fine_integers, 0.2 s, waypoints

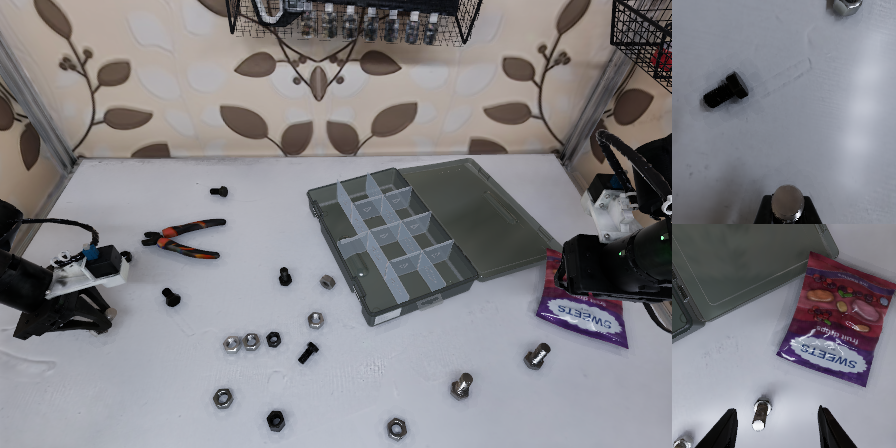R 296 -345 142, 40 -6 -91, -14 -99 0, 49. L 308 315 55, 6 -50 -87, -97 -21 6, 15. Camera 10 -13 571, 68 -2 -74, -3 -100 0
29603,-34490,14181,30373,-2124,6443,4941,30778,31481,5536,21349,-16891,5156,1496

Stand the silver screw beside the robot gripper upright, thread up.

29626,-34495,14202,30382,-2125,6422,4938,30055,30793,7728,21110,-14606,8459,0
